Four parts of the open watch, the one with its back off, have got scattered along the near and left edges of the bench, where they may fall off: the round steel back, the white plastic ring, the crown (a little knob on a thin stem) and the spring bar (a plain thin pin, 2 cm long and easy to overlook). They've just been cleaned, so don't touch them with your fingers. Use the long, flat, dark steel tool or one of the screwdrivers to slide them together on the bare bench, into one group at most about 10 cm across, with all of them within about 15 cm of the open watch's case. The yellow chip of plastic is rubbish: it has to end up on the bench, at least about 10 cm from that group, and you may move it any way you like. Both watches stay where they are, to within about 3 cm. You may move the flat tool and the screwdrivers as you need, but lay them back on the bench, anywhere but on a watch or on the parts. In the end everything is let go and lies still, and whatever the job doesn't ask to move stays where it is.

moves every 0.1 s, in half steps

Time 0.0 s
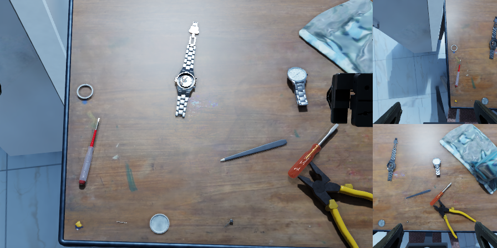C568 R562637318499587550600500502093 L423638319499588548600498505093

R496516501500488498460 L508516500498502500460
R493532504497476497460 L514532498496502501460
R487548505497460495462 L522546498494504501461
R483548506499450494481 L526546497498504500481
R480548509502444493491 L527540499500502502491
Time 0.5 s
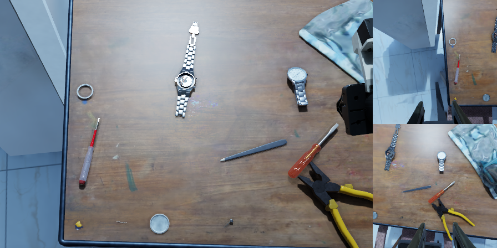C568 R562646318494590544598498518036 L427647318501591542600498501037

R478544510503442495500 L525540500500502502500
R476544510505440495500 L526538504
R476544510505440495500 L524540504500500502500
R476550510501440496500 L525540502500500502500
R476552510501440496500 L523538502500500502500
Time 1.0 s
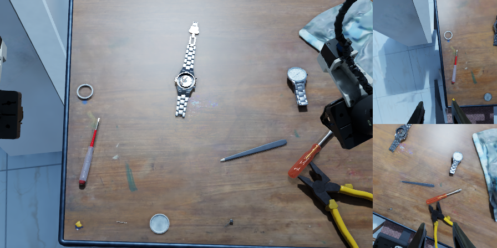C568 R559657319484591538587495549036 L433658318503592538600498497037

R476556510500440498500 L523538502500500502500
R475560508498440499500 L525536502500500502500
R475558508498438499500 L525536502500502502500
R473558509498438499500 L525536502500502500500
R473558507498438499500 L523538502500500500500
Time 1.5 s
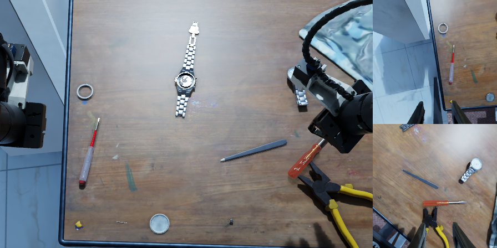C568 R558669322476593528566495575036 L439668317504594534600498494037

R472558505498440499500 L525538502500500500500
R469558502498438499500 L525542502498500500500
R469560502498438499500 L525544502498502500500
R471560499496438499500 L525548502499500502500
R471560499496440499500 L525554502496502501500
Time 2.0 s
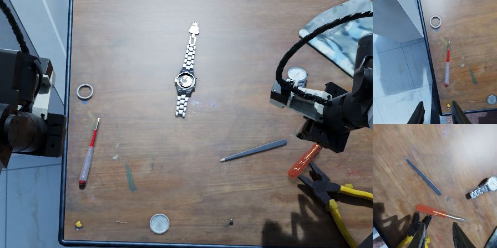C568 R555681324473595517536494593036 L444677317505595532600498490037

R473560499493440498500 L526560504494500501500
R472562497493440498500 L524564504494500501500
R476564496491440496500 L526570504494500501500
R480564493491442496500 L528572503496502501500
R483558492491446496500 L524570506
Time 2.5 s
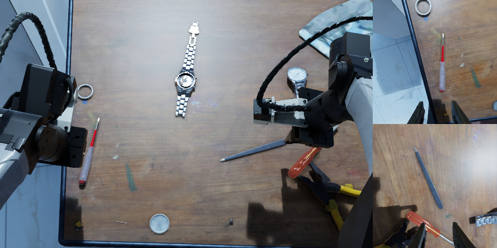C568 R552694327472596504503496600036 L450691316505596526599498487037

R485550489493452496500 L520562507499500502500
R486542487493458496500 L517550508
R488530485493468498500 L513534509
R490526484491474498500 L508530506500498500500
R491522482490478501500 L505528505
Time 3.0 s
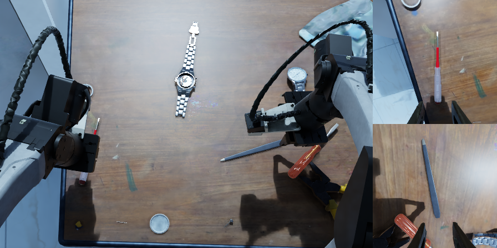C568 R550700328475597499482496598036 L453699317505597525599499486037

R491522482488480501500 L506528500
R491520480488482501500 L507528496
R491516482490484501500 L507524496
R490514484492484500500 L505524497496500501500
R490514484490486501500 L505524497
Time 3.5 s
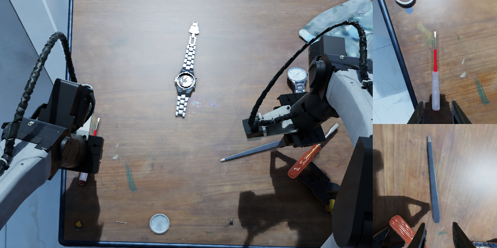C568 R550703328476597496474497597036 L454703317505597525599498486037

R491514482490488501500 L503520495
R493510481490490501500 L502516493
R493506481490492501500 L500510494
R493504479490494501500 L500508492
R493504479488496503500 L499510490
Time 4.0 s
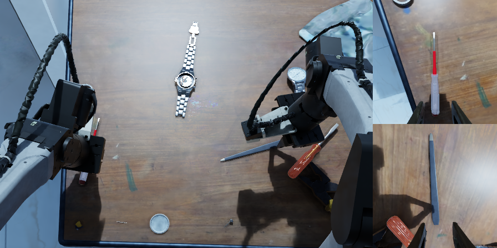C568 R549704329477597496472498596036 L454704318505597525599498485037

R493504479488496503500 L499510490
R493504479490496502500 L500508492
R494500483492498502500 L499504494
R495498489 L499502496
R498498492
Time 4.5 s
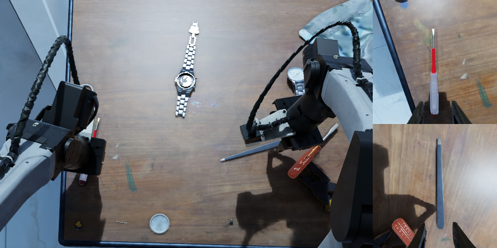C568 R549705326477597491470502595036 L455705317505597524599498486037

hold
hold
hold
hold
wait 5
R507512511504498491500 L497512503496502501500
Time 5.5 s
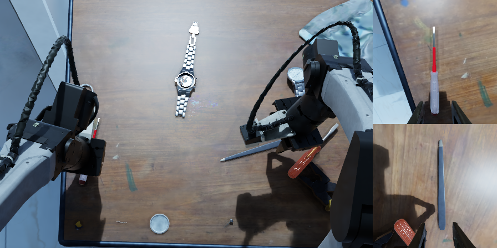C568 R548704326476597490470502595036 L454706316505597523599499486037

R511524518506496482500 L493522506494502501500
R514532521509496477500 L493528506492504502500
R517536516507498478500 L496526509496504501500
R519536510505502480500 L497520513500504500500
R521530509506504484500 L497518513500502498500
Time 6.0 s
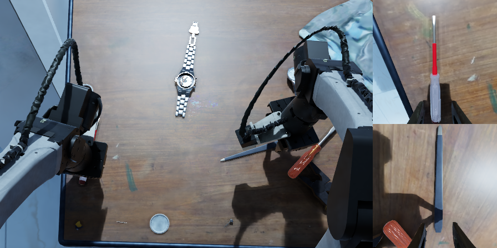C568 R549708328484598493467501594036 L454711315503598517599500485037

R517528508505502486500 L497518511
R513526509503502489500 L499518511
R509526510502502491500 L501516510
R508528506500502494500 L501516510
R507522504500502494500 L501510512
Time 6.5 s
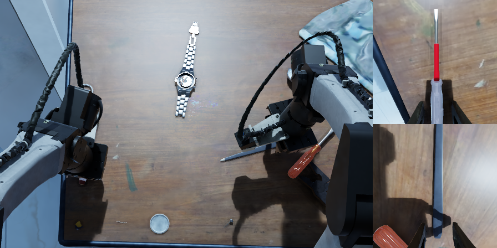C568 R550712328486599494467501594036 L454715315503599516599500485037

R507516502500504494500 L501504510
R507510502500504494500 L501502510
R507510502500502494500 L501502510
R506510500500502494500 L501504510
R506510500500502494500 L501504510
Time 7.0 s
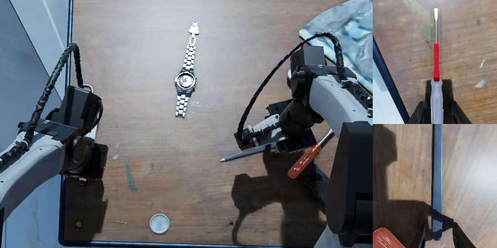C568 R550713329487599495467501594036 L454715315503599516599500485037

R506508500 L501502510
R504506501 L501502510
R504504501 L501502510
R504504501 L501504510
R504504501 L501502510
R504504501 L501502510
R504504501 L501502510
R504504501 L501504510
R504504501 L501502510
R504504501 L501502510
R504504501 L501502510
R504502501501500498464 L501502510503502497464
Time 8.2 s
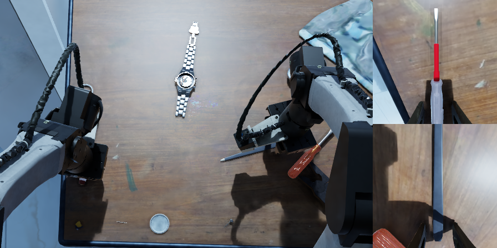C568 R550713329488599495468501595025 L454715315503599516599500485026

R504500501500500498464 L501500510503502497464
R503500497500500498485 L498502509504502499485
R503500497498500499489 L498500509502502500488
R503500497498500499489 L498500509502502500488
R503500497498500499489 L498500509502502500488
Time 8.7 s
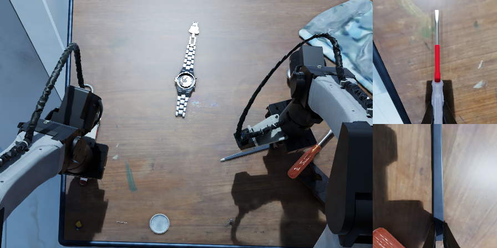C568 R550713329488599495468500595012 L454715316503599517599499484013

R503492497498500500490 L498492509
R501482498497500503490 L500484508
R501468498495500505490 L490470519
R500452500496500509490 L484456527
R499456504498500509490 L467454550500502500490
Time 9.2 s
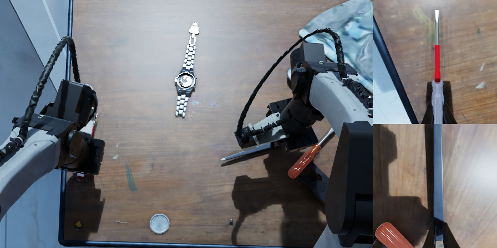C568 R551710329488599493468503595012 L452712319503598518599500485013

R498466500500500508490 L458462560498504499490
R496476499500500508490 L455476557494506500490
R494478501502498508490 L461488547488508501490
R495478505504498509490 L469492541487510499490
R496478507506498509490 L475494538489510499490
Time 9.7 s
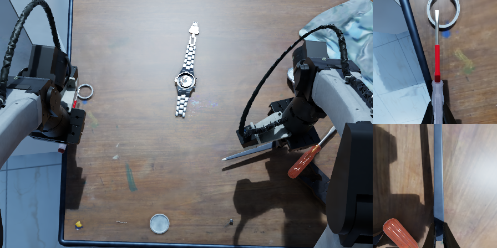C568 R551709328487599491468505595012 L442710331501599515599501485013

R496480509506498507490 L479494530491510498490
R496482507505498505490 L483494523491508498490
R496486507 L493492514493506498490
R499492502 L497494511495506497490
L498496509495504497490
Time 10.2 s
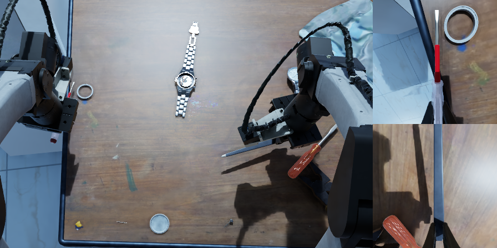C568 R550707329484598493467502594012 L438711335501599511598501482013

L497498511495504497490
L495500514495502497490
L495498514495502497490
L495498514
L499496511
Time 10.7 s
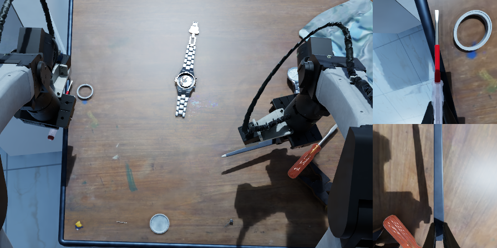C568 R550707329484598493467502594012 L436713337501600509598501482013

L501492506
L503490505
L503488505
L505490505
L505490503
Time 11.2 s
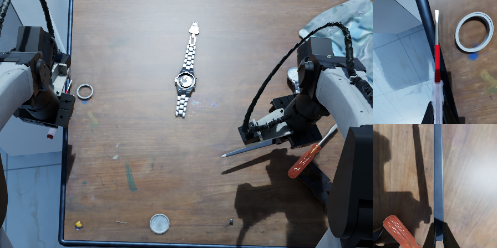C568 R550707329484598493467502594012 L436712338501600508598501481013

L505492503
L504496499
hold
hold
hold
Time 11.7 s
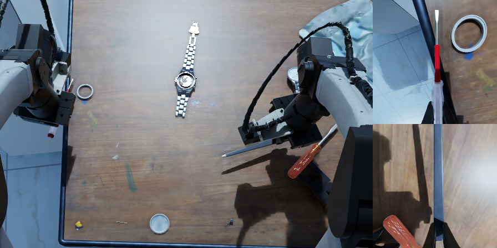C568 R550707329484598493467502594012 L437711338502600508598499481013

hold
hold
R498498469500498500508 L501504498494500501508
R495496441500496500500 L502510493490500502500
R494496436 L502510493490500502500
R493500432500494500500 L504508491490498502500
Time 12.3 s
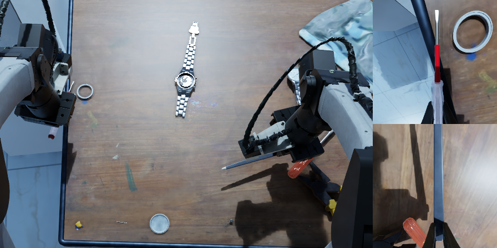C568 R550705321484598494467501594012 L437713338502600504598499481013

R491506426500492500500 L504504493493498504500
R490510414498490499500 L505504495493498504500
R490508412498488500500 L508504492493498504500
R491506416500488500500 L512506491493498504500
R491508416498488500500 L513506488493498504500
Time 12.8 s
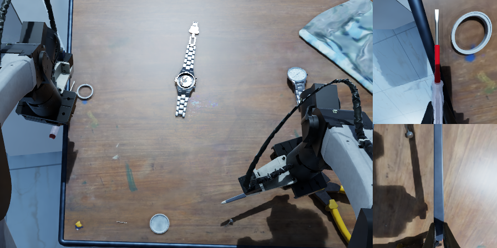C568 R549705304484599494464500593012 L438713338502600502598498481013

R488516414498488500500 L517506487493498504500
R488524412496486499500 L519504487495498503500
R488526422494488500500 L517504487495498503500
R491524457496490499500 L526504487495498505500
R494520485496494499500 L533504485495498505500
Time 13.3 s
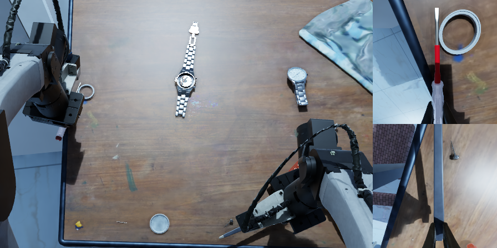C568 R547707291484599494460499592012 L441713337502600501598498480013

R495522497497494497500 L551506483495498505500
R496526499497496497500 L561506480495496503500
R495526497495496497500 L572506475495494503500
R497522497495498497500 L580506473495492505500
R497518495 L556506477495492505500
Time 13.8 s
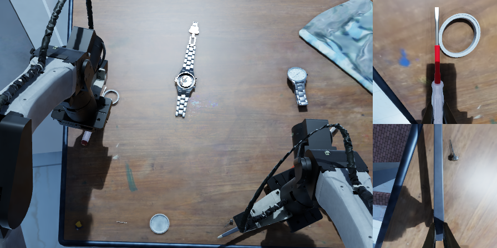C568 R547709293485599495458499591012 L456713334502600499597498478013

R497516495 L556506477495492505500
R496516493495500497500 L560504478495490505500
R498516492493500498500 L545504482495492505500
R498516492493500496500 L559502481497494505500
R498518492493500496500 L565502479497492505500
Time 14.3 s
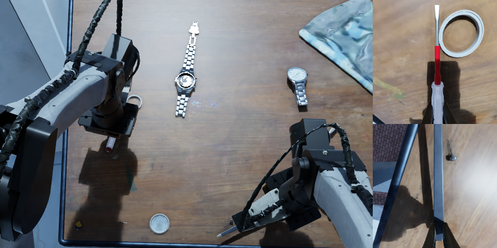C568 R546709293485599495457498590012 L467714332501600498598498479013

R498516492495500497500 L550502485497492505500
R499516494495500497500 L552502485497494505500
R499516494495500497500 L549500483497492505500
R498516492493500498500 L536500487497492505500
R498516492493500498500 L533500485497494503500
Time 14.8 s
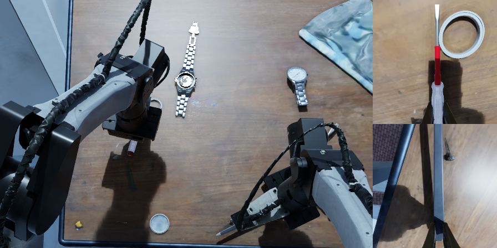C568 R546710294486599495457498590012 L478714330501600497598499479013

R498514490493500498500 L529500486497494503500
R498512490493500498500 L526500487497494503500
R499512490493500498500 L526502487497494503500
R500512492 L513498488500496502500
R500508494 L502494491505496503500
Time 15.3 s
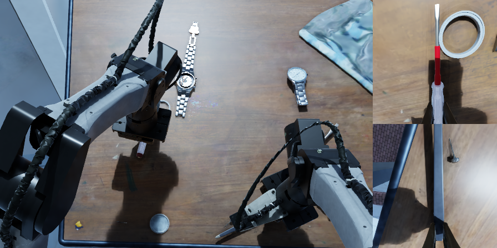C568 R546711293487599493457501590012 L482714329501600496598499480013

R500504498 L494486493507496502500
L490480494509496502500
L488474495511496501500
L487470497510496499500
L488466503512496499500
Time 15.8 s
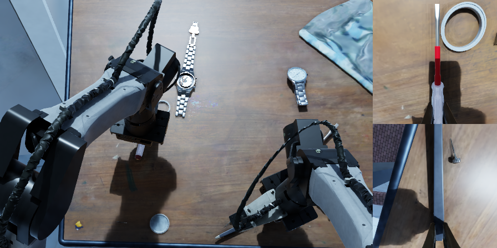C568 R546712293487599492458501591012 L481713328501600497598498480013

L487468505515498500500
L485472504513498501500
L486476503511498501500
L489480505511498501500
L491484504509498502500
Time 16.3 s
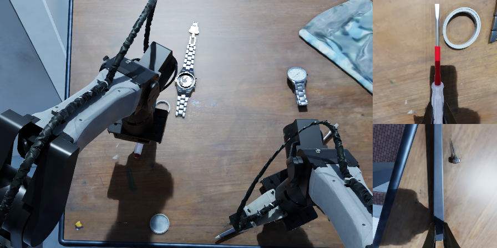C568 R546712293487599492458501591012 L480711328502600500598498481013

L491484504509498502500
L491482504509498502500
L491482504509498502500
L493484504507498502500
L495490503
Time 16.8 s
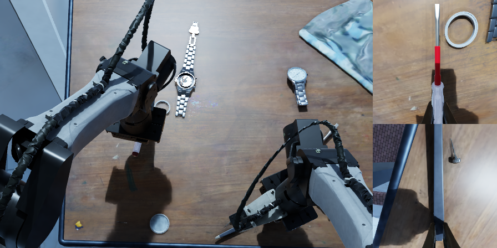C568 R546712293487599492458501591012 L480709329502600503598499481013

hold
hold
hold
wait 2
R502500500504500493500 L484500496502500500500
R502500500508500483500 L467496492
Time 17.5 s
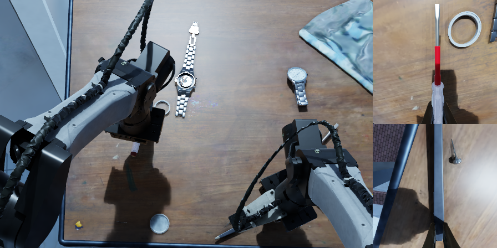C568 R545712292489599492457502590012 L478709328501600503598500482013

R502500501510500481500 L443496488504500499500
R504496509510504483500 L432494493508502498500
R503496520509506487500 L428500492506504499500
R501498527510506489500 L430508493506508499500
R494496541510506491500 L444516498504510499500
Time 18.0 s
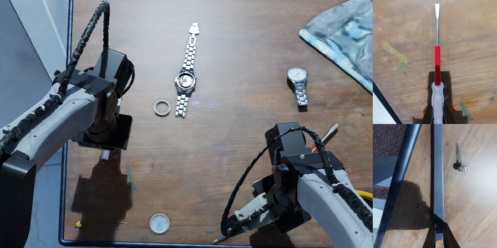C568 R544712292497600494455504589012 L463709324501600504599500486013

R489496552509506494500 L456522499504510499500
R479492571509506496500 L478520504503510497500
R473492581510506498500 L491518506503510497500
R467492589510504499500 L502512508503510497500
R464492592510504499500 L506510507503508497500
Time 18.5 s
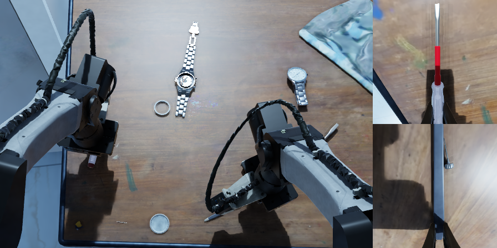C568 R539712303499600494456505590012 L457713324501600505599500484013

R462492594510504499500 L505510505501506498500
R460492595508504500500 L505510503500506498500
R462492592508504498500 L504510501498506499500
R461494591506504499500 L504512499498506499500
R462494584 L504512499
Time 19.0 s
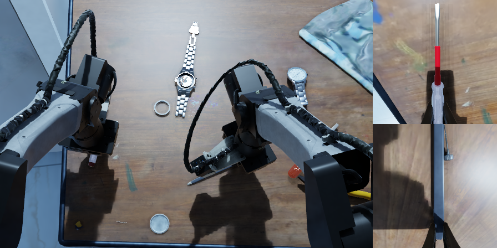C568 R531712321499600498456502590012 L458713324501600506599500483013

R463494582 L504512499
R464494577 L504510499
R464494577 L503510497
R469494570 L503510497
R471494563 L503510497
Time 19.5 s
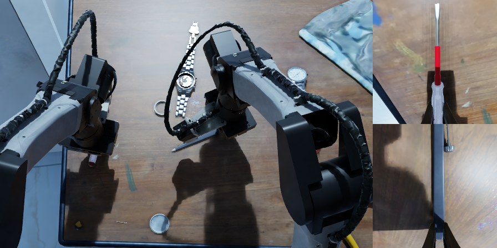C568 R523712338499600499456500590012 L458713325501600507598500482013

R477494547 L501510498
R483496537499504496500 L501508498
R490496523 L502504500
R494498518
R499494511496502501500
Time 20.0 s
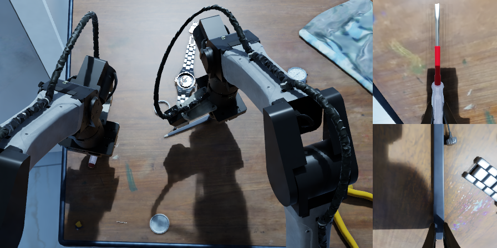C568 R519712345500600499457501590012 L458715324501600505598500481013

R500492508495502505500
R502484500494502510500
R504480493493502512500
R506476490495500512500
R506474492497500511500
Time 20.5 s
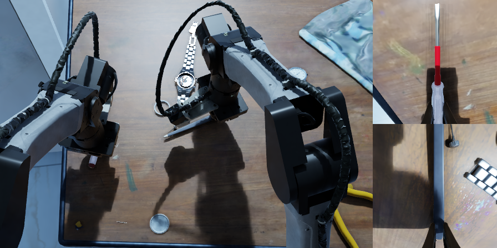C568 R520712343498600495458504591012 L458715324501600505598500481013

R501468498499500511500
R500462500501498510500
R500456502502498508500
R500452508504500509500
R499454511506500509500
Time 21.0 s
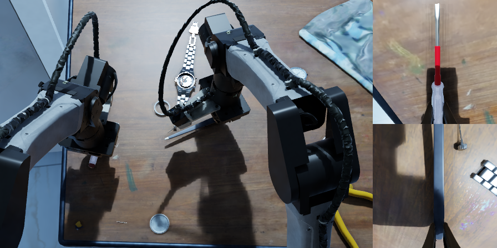C568 R520710342496600491457506590012 L458715324501600505598500481013

R499460513508500508500
R499464513508500506500
R499468511506500507500
R499468511506500507500
R499472511506500507500
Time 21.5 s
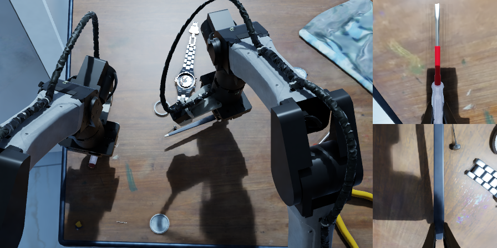C568 R520708342494600493458504590012 L458715324501600505598500481013

R498480509505500505500
R499492504
hold
hold
hold
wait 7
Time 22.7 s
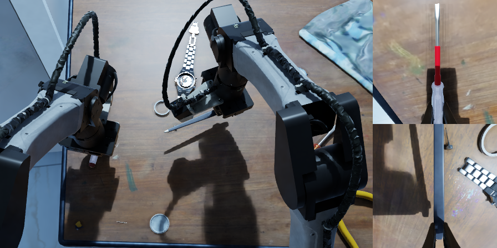C568 R520705343492600495457502590012 L458715324501600505598500481013

R499506471500504498500 L500500500500500500527
R497510441500508498500 L500500500500500500527
R499508438500510498500 L500500500500500500516
R495498433502512500500 L500492498
R489494435507514502500 L500486498
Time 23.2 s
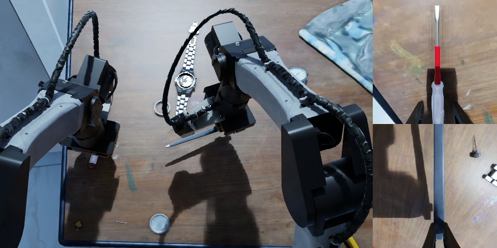C568 R521706333493600493461504592012 L458714325501600505598500481039

R491500426504516501500 L500482500
R490500420502516501500 L498456499504498499500
R488502422504518501500 L496432493506496499500
R489504424502518501500 L494420491508496498500
R491502426502518501500 L485406489514494498500
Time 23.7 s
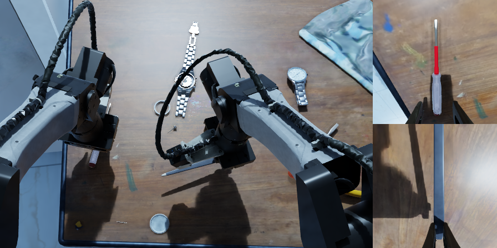C568 R520706317493600494468503595012 L458706326502600509598499481039

R490502430502520501500 L475404484514490498500
R493504423502520501500 L467404477512490499500
R494506444502516501500 L474426480508490500500
R494506444502516501500 L470430479508492500500
R493506440500516502500 L464430472508492500500
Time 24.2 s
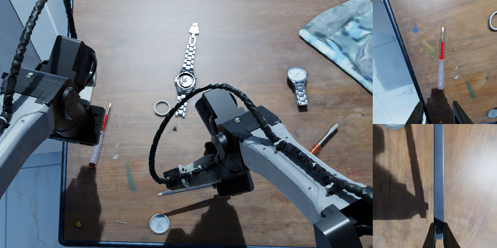C568 R520705304492600496476502597012 L454692324504598517599499486039

R495508423500516500500 L455418470513490501500
R497506441500514500500 L465428478513494501500
R499506438500518500500 L465428476515496500500
R499508430500520500500 L460432473511498501500
R499510418498520499500 L453428469513496501500
